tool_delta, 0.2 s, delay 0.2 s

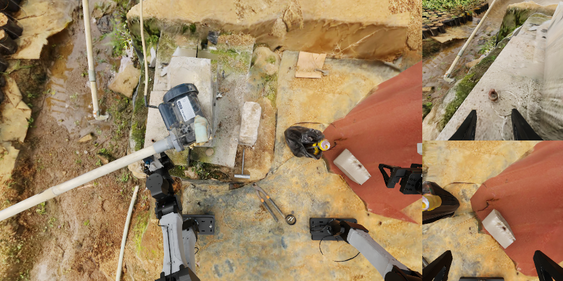R 558 643 -31, 0 89 45, 100 0 0, 95. L -236 819 28, -35 40 85, 92 -1 38, 42. Camera 945, -2 100 8, 100 2 0

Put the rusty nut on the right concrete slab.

R500500500 L512501530499503500499
